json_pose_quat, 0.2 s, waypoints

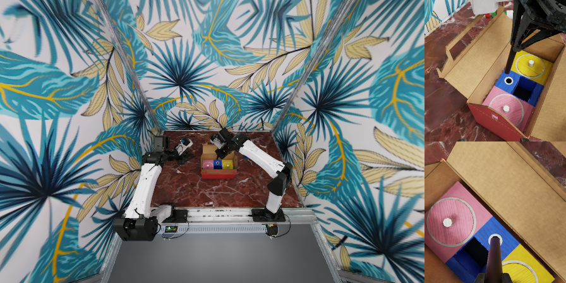R 326 3 228, 31 30 -90, 70 -71 1, 12. L 274 173 301, 43 -73 -53, -86 -50 0, 38. Camera -105 62 890, 63 -2 -78, -1 -100 2
{"right": {"position": [0.326, 0.003, 0.228], "rotation": [0.080, -0.902, -0.371, -0.206], "gripper": 0.012}, "left": {"position": [0.274, 0.173, 0.301], "rotation": [0.242, 0.759, -0.436, 0.420], "gripper": 0.038}}

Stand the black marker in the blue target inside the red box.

{"right": {"position": [0.327, 0.001, 0.209], "rotation": [0.071, -0.909, -0.369, -0.180], "gripper": 0.000}, "left": {"position": [0.275, 0.174, 0.301], "rotation": [0.242, 0.759, -0.435, 0.419]}}
